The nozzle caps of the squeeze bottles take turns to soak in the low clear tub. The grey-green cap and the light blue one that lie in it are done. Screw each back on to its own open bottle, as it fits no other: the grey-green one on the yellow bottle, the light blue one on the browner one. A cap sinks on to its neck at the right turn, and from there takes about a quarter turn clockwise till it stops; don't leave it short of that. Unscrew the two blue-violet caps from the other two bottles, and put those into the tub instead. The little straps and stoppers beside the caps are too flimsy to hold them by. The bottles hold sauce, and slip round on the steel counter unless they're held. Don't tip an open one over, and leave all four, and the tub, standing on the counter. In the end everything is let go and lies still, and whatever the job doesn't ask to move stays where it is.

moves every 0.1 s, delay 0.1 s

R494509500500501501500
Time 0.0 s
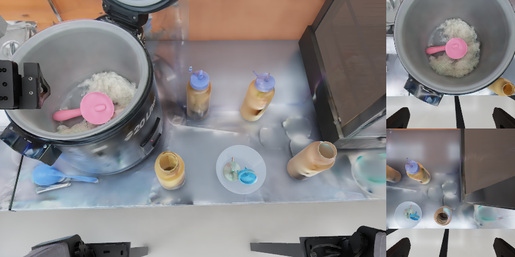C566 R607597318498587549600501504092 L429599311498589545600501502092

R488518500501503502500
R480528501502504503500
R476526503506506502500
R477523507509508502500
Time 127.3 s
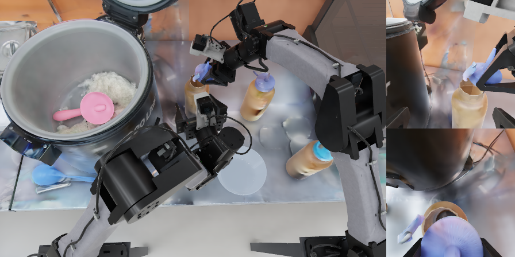C566 R514663365436577510516501599057 L505657340470509595595500530092

R516467500506513502490 L500454494506513492500
R515476492504514500490 L500455492506515493500
R517480483502516499490 L497451489506516494500
R510474493505514500490 L500455494506513493500
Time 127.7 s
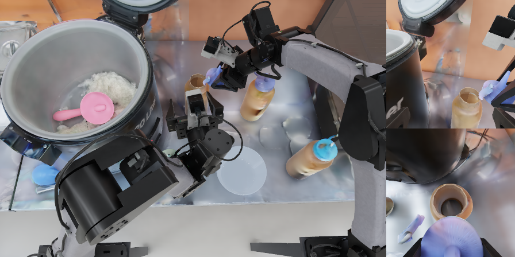C566 R522663359441579514528504596057 L502646337480508598598496520092

R505477492507514500490 L501453493507514493500
R502483488507514500490 L501455491507516494500
R503492478505515499490 L498453487508517495500
R498495477506515499490 L499452489509516494500
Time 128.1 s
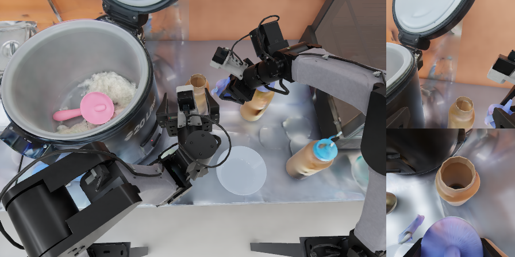C566 R528665351448583519541505591057 L500635333491505599599491510092

R496495480508515499490 L501456490509515494500
R496495484509515500490 L501463491508514496500
R498495486509515501490 L502470493507511496500
R499496487509515502490 L503474496507509496500
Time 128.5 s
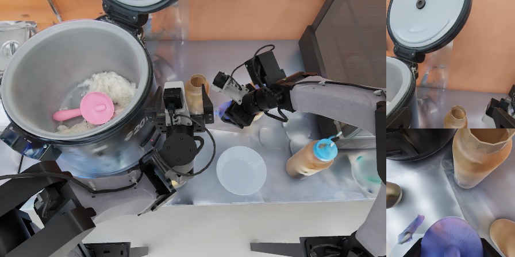C566 R530673337456587521551505586057 L498625330501499600599487499092

R499498486509515502490 L504477498506507496500
R495491496510512503490 L503481498505506496500
R495491496510511504490 L502482498505505496500
R496492495511512504490 L502484498504504496500
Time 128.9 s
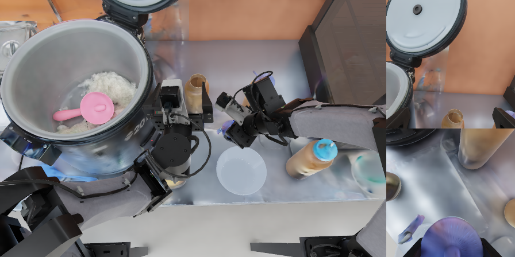C566 R534680327463589524560504580057 L498622330504497600599486495092

R499498486510512504490 L501486498504504497500
R496494493509510504490 L501486498504504497500
R496495495509509504490 L501486498504504497500
R496495497509509505490 L501487499504503497500
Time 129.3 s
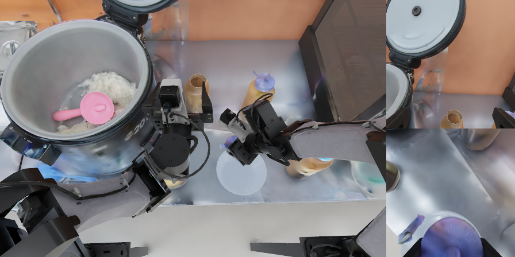C566 R537687318467590527566502575057 L498621330506497600599486494092

R498500491508509505490 L502491499503502498500
R496497494508507504490 L501496500
R494494500509506505490
R492492504509506505490
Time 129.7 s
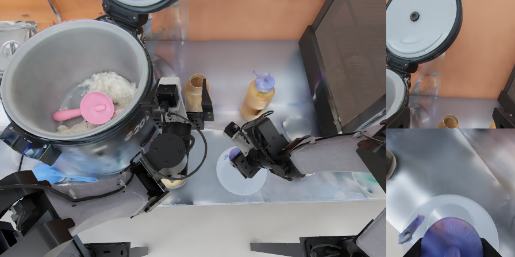C566 R540692310470591528570502571057 L499618329508493599598484491092

R493494503508505504490
R493494503507504504490
R494495504506504503490
R494495504506503503490
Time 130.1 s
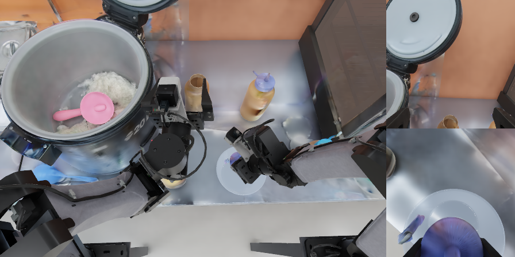C566 R541694307470591530572501569057 L499618329508493599598484491092

R494495505506503503490
R494496504505502502490
R495497503504502502490
R495498502504502502490
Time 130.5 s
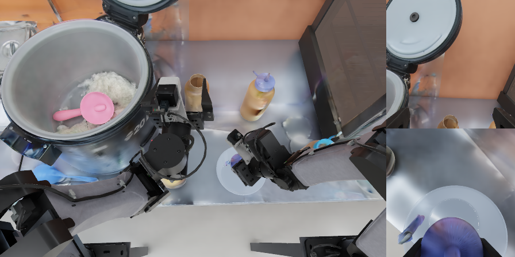C566 R541694306470590531573501568057 L499618329508493599598484491092

R496499501504502502490
R495498502504501502490
R494496505504501502490
R493495507504501502490
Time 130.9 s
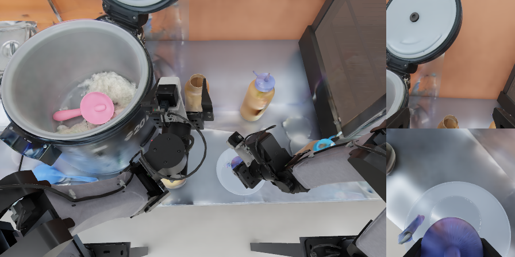C566 R542695305470590531573502568057 L499618329508493599598484491092

R493495507504501502490
R494495506504501502490
R494496506504501501490
R496497505503501501490
